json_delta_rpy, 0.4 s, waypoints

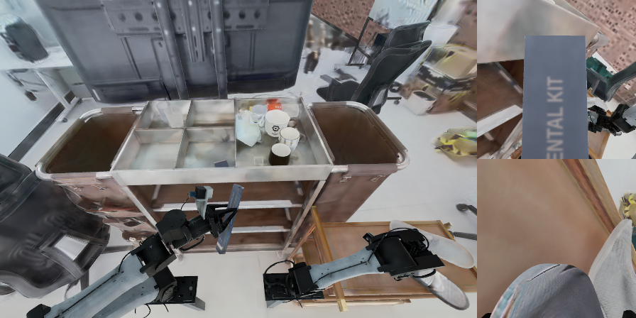R 139 -701 52, 56 -49 -67, 41 -54 74, 81. L 177 -15 394, 51 -85 -10, -70 -48 53, 34. Camera -107 -41 958, 66 0 -75, -2 -100 -2

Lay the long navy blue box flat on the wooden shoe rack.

{"right": {"position": {"x": 0.0, "y": 85.6, "z": 135.1}, "rotation": {"roll": 15.8, "pitch": 5.9, "yaw": -7.7}, "grip": 0.70}, "left": {"grip": 0.00}}
